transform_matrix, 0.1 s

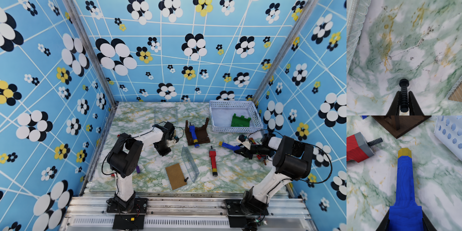R 313 -336 32, 34 65 -68, 86 -50 -4, 36. L 283 138 32, 0 0 -100, -82 -58 0, 9. Camera -124 65 896, 64 1 -77, 1 -100 0
right matrix: 0.371 0.864 0.340 0.313 0.577 -0.501 0.645 -0.336 0.728 -0.043 -0.684 0.032; gripper: 0.036
left matrix: 0.578 -0.816 -0.004 0.283 -0.816 -0.578 -0.001 0.138 -0.002 0.004 -1.000 0.032; gripper: 0.009

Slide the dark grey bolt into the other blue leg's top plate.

right matrix: 0.306 0.870 0.386 0.319 0.534 -0.493 0.687 -0.331 0.788 -0.004 -0.615 0.030; gripper: 0.000
left gripper: 0.000
